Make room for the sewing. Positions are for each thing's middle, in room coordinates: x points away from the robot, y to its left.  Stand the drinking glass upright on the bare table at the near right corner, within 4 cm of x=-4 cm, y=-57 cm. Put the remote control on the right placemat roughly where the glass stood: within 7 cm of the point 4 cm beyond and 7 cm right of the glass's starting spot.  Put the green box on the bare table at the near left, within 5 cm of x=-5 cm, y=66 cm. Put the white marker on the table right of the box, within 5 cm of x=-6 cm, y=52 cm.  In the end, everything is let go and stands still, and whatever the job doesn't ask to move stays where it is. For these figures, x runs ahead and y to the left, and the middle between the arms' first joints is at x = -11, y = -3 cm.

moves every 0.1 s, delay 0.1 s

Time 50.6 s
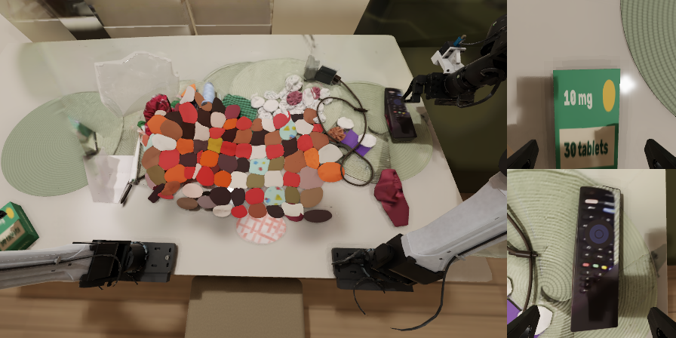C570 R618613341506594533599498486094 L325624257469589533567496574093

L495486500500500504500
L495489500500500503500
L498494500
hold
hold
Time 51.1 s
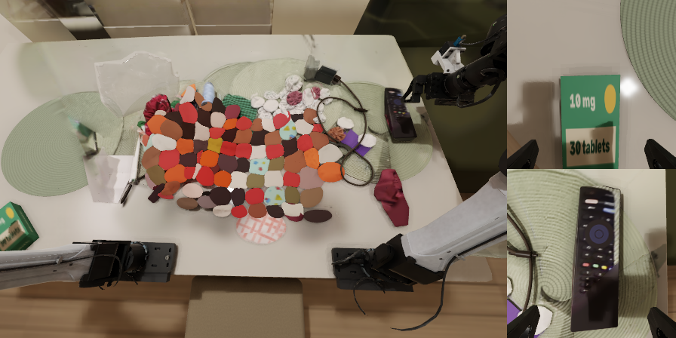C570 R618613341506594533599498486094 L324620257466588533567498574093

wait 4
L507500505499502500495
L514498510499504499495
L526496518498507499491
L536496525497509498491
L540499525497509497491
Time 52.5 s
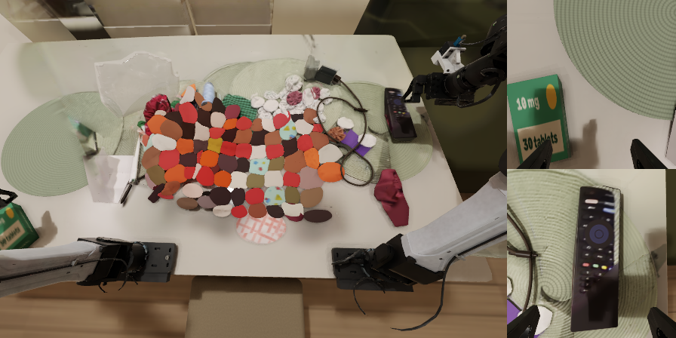C570 R618613341506594533599498486094 L343614273473588538581500558066

L542506521495507496491
L530508511495503496491
L530508511495503496491
L532509513495503496491
L539509518495505496491
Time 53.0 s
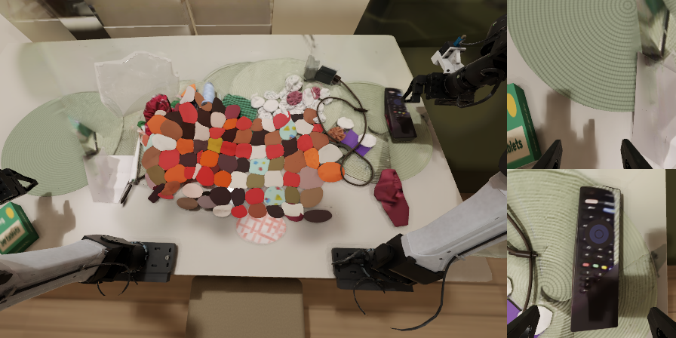C570 R618613341506594533599498486094 L355613281479590538588500548049

L530508512496504497491
L528509510495503497491
L530510511494503497493
L537511517494505497500
L529510511495503497500
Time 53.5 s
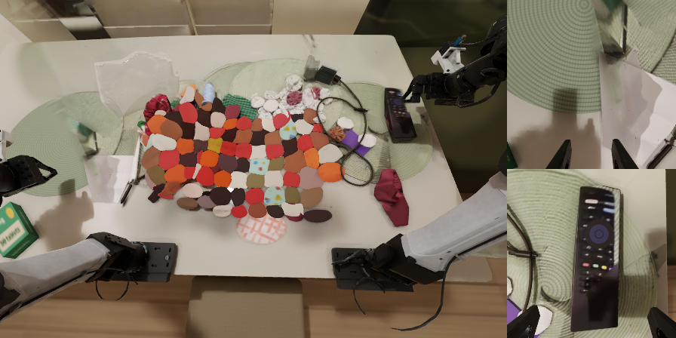C570 R618613341506594533599498486094 L368613291485591538593500536036

L526510509495502498500
L528511511495502498500
L535512517494505498500
L526511510495502498500
L524511509495501499500
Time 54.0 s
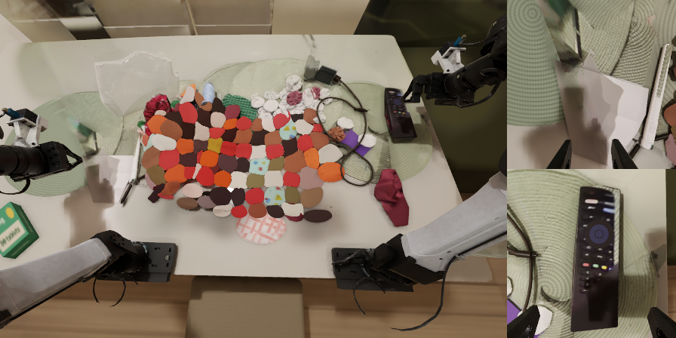C570 R618613341506594533599498486094 L381614299491592538597499525036

L525513511495502499500
L533514517494505499500
L523514512495503499500
L518514510495501499500
L514512511496500500500
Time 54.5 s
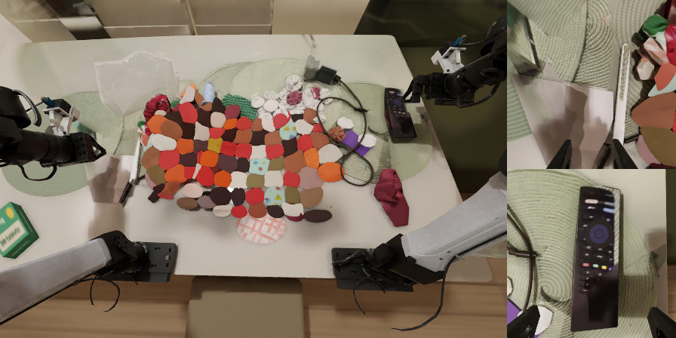C570 R618613341506594533599498486094 L391616304496594535598498517036

L516511514496501501500
L515509514497502501500
L509506513
L503504510
L502504509499499502500
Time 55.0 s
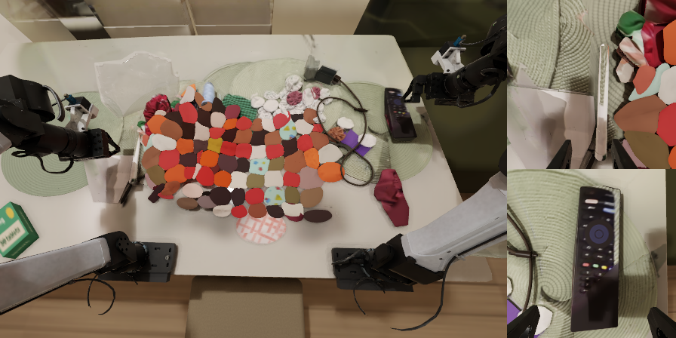C570 R618613341506594533599498486094 L399618308499595532599497512036

L502505509
L503505509499500502500
L504505509
L503505509499500502500
L503504509
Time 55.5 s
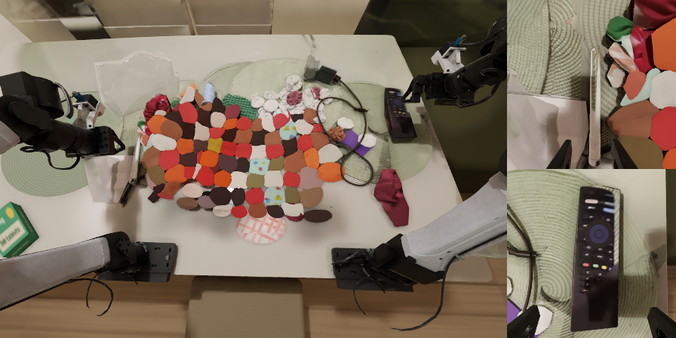C570 R618613341506594533599498486094 L401619310500595532599497510036

L500504507
L498504504
L497504503
L497504503
L497504503
L497504503
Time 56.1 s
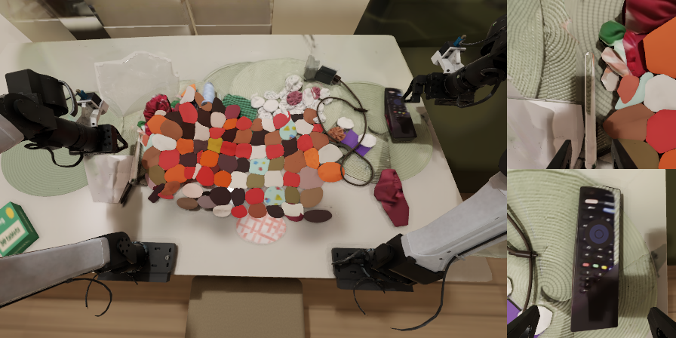C570 R618613341506594533599498486094 L402619311500595532600497509036

L497503502
L497501502
L498500501
hold
hold
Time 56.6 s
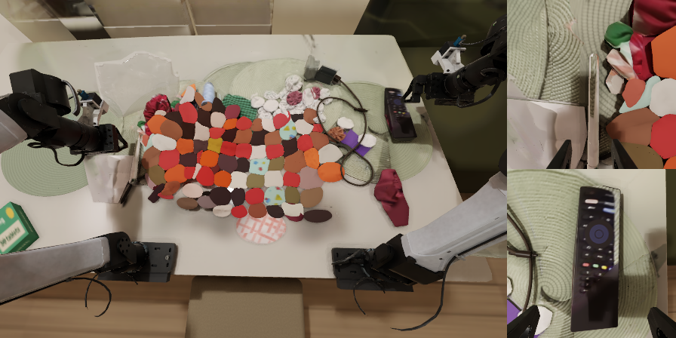C570 R618613341506594533599498486094 L401620312498595531599499511036

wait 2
L501508502
L501516504
L501530508
L501541508499501499500
L501542506
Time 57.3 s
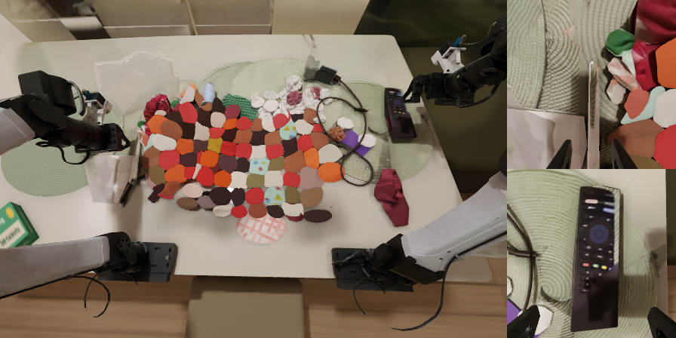C570 R618613341506594533599498486094 L401626314498595531599499510036

L501535506
L500524507
L500519506
L501516502
L502515499
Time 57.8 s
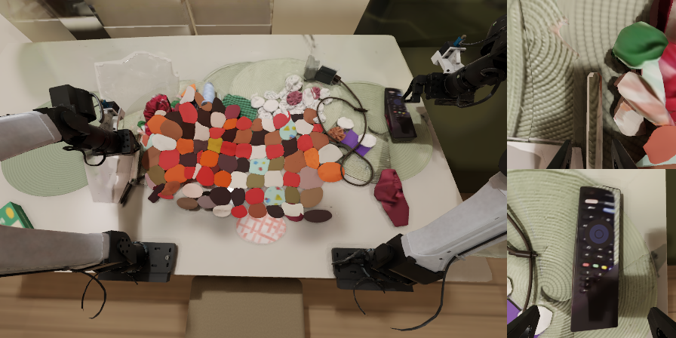C570 R618613341506594533599498486094 L401635318498595532599499510036

L502513496
L502512495
L502510493498500499495
L503509492498500499495
L503509491498500499494
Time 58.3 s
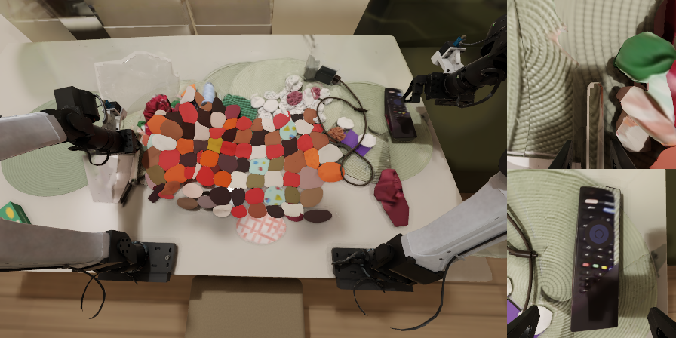C570 R618613341506594533599498486094 L400637319498594533600499510031

L503509491498500499494
L503508491497500499494
L502506493498500499494
L501503496499500500494
L501503497499500500494
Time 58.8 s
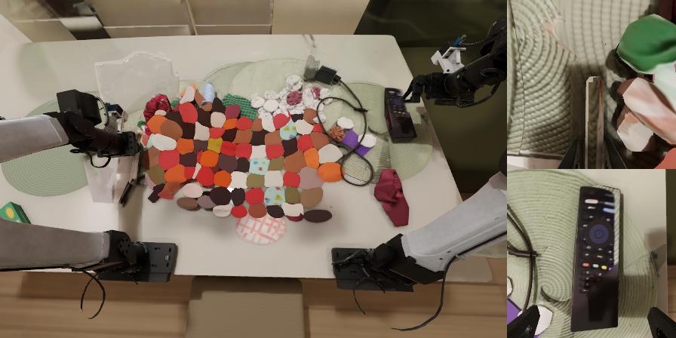C570 R618613341506594533599498486094 L401639317498595532599499510021

L501501498499500500494
L500500500500500500494
L500500500500500500494
L500500500500500500494
L500500500500500500495
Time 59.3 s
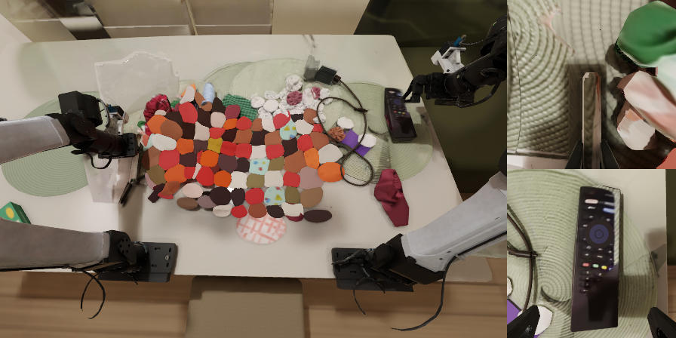C570 R618613341506594533599498486094 L401639317498595531599499510015

L500500500500500500495
L500493500500500500507
L500486500
L500472500
L500459501
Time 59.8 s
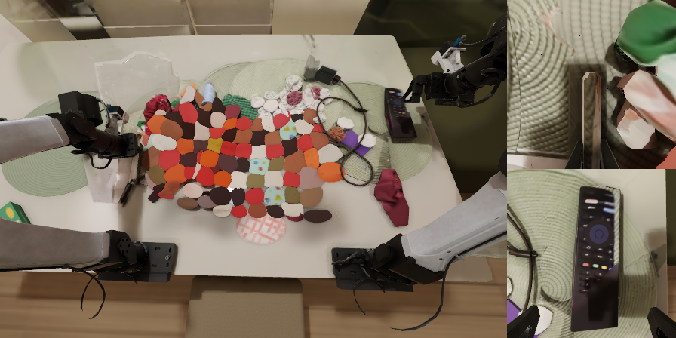C570 R618613341506594533599498486094 L401638316499596529599498510015

L499455503
L499459503
L500474498
L501485496
L501489498
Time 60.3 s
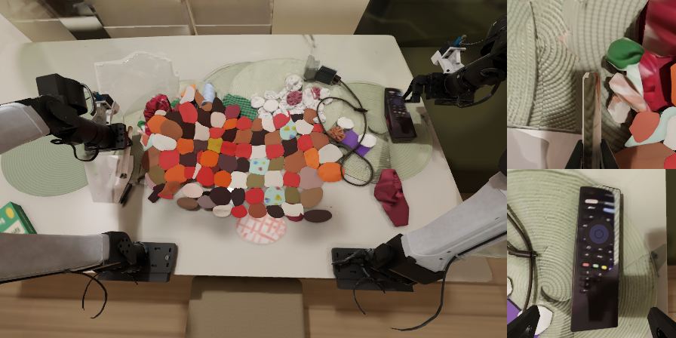C570 R618613341506594533599498486094 L401628317499595530599498510015

L499488501
L499488504
L499487505503500501500
L498488505503500501500
L499491504
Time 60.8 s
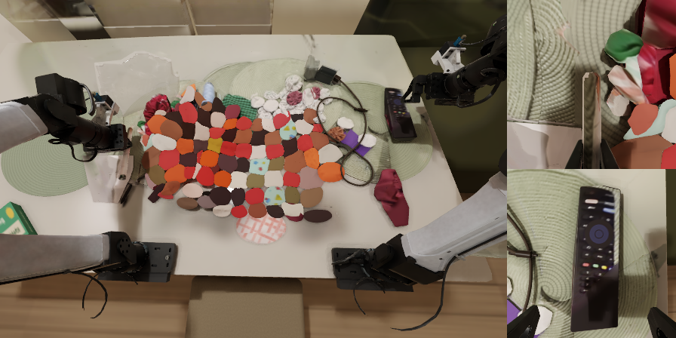C570 R618613341506594532599498486094 L401626317498595530599498510015

L500496501
hold
hold
hold
hold
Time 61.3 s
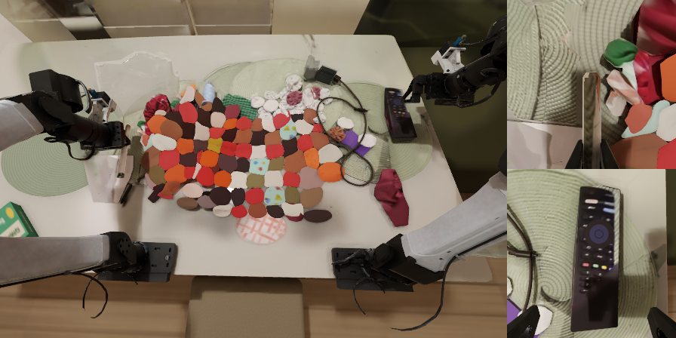C570 R618613341506594532599498486094 L401625317498595531599499510015

L495498494
L490495487500499500500
L483493475
L477494465499499500500
L479500461
L481505459496501498500
L483508459497501497500
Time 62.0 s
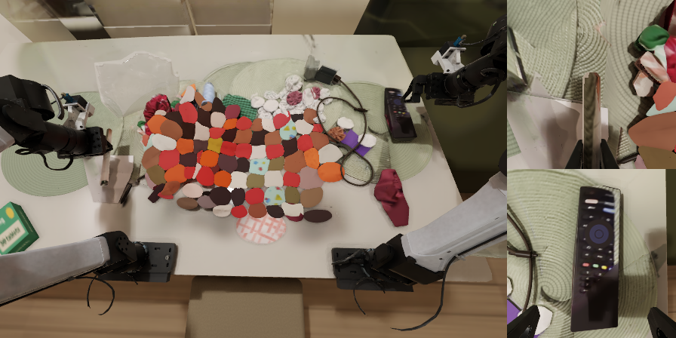C570 R618613341506594532599498486094 L391620308494594533599501516015

L481509458497500497500
L481509458498501497500
L482509460498502497500
L483510460498503497500
L484510461499503497500
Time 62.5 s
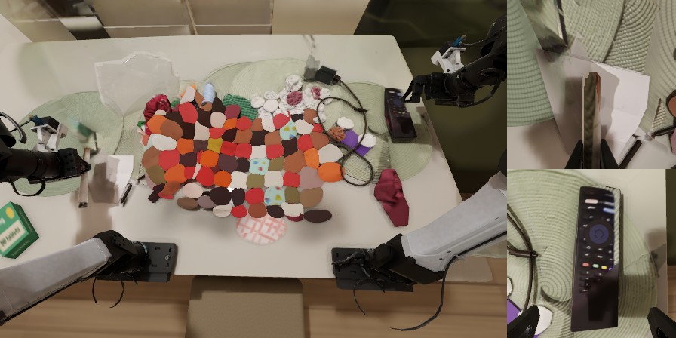C570 R618613341506594532599498486094 L379620292492595531597501524015

L484509462499504497500
L485509462500504497500
L485509463500504497500
L485509464500504496500
L486510465500504496500
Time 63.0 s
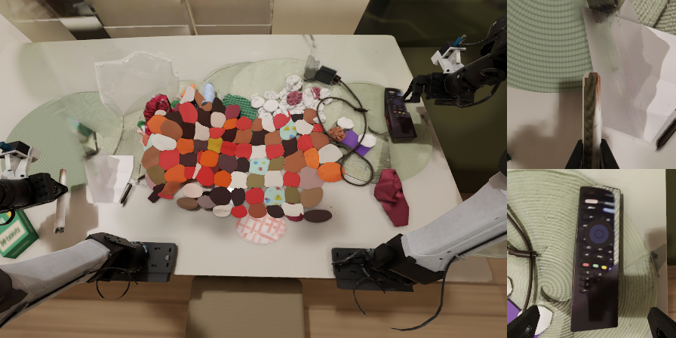C570 R618613341506594532599498486094 L368621276489595530596502529015

L485515467501504496500
L483518470502504497500
L485517477502504497500
L489522486503505499500
L492524494503506499500
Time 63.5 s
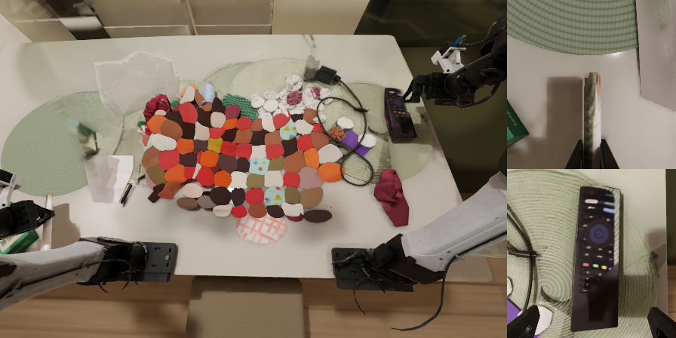C570 R618613341506594532599498486094 L361627263492596528595499532015

L495526498504505500500
L499527498503504498500
L503521499503504498500
L502518501503503498500
L504517502503503498500
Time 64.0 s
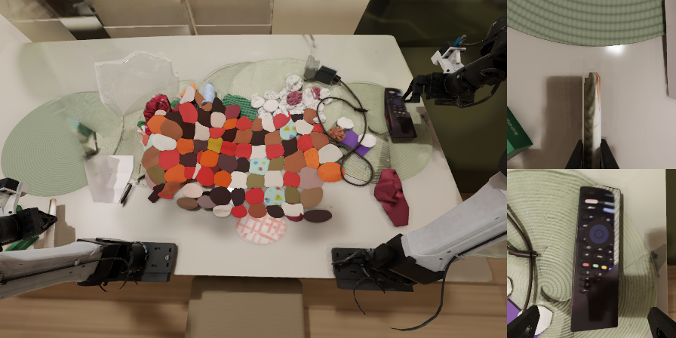C570 R618613341506594532599498486094 L358632261490595528596501529015

L506519502503502497500
L508519502503502496500
L508517502503502497500
L507517502503501497500
L508517502503501497500
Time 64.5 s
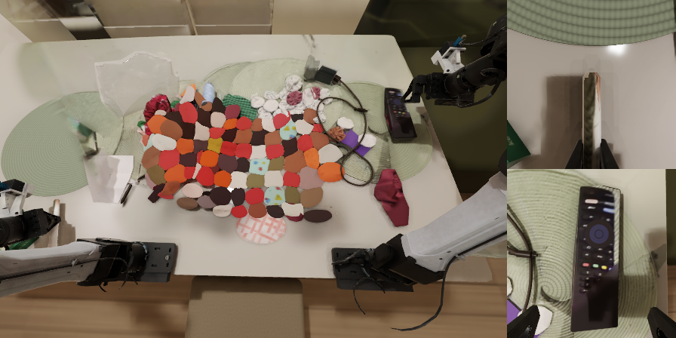C570 R618613341506594532599498486094 L358636261490595529596502528015

L508515501503501496500
L508513501503501496500
L508511501503501496500
L509510502503501496500
L510510502503502495500
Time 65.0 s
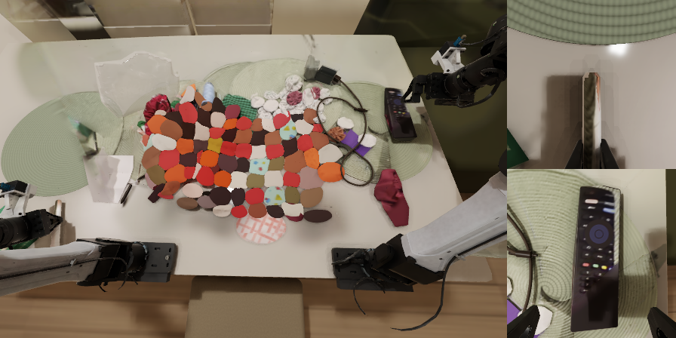C570 R618613341506594532599498486094 L357637261489595529596502528015

L510510502502502495500
L509508501502501496500
L506505501
L502501501
hold
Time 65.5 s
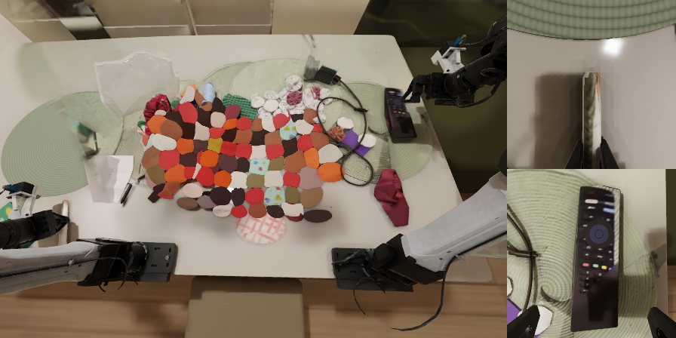C570 R618613341506594532599498486094 L360640262494595531596498528015

hold
hold
L499500500500500500521
L499500500500500500521
L499499500500500500513
